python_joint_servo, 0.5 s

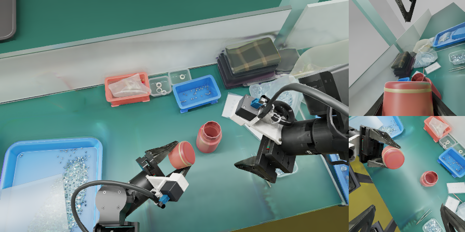R joints 10 90 111 -86 -27 -36, 305 -98 319, 28 52 -80, 81 -58 -10, 92. L joints -11 80 32 46 52 37, 332 31 230, 46 -89 -3, -74 -36 -57, 57. Camera 192 77 810, 38 -8 -92, -21 -98 0
right.servo_j([0.173, 1.579, 1.933, -1.503, -0.475, -0.631])
right.gripper.move(0.092)
left.servo_j([-0.193, 1.398, 0.562, 0.795, 0.908, 0.638])
left.gripper.move(0.057)

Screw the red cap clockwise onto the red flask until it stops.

right.servo_j([0.260, 1.676, 2.037, -1.517, -0.612, -0.795])
left.servo_j([-0.256, 1.399, 0.500, 1.106, 0.803, 0.475])
left.gripper.move(0.054)
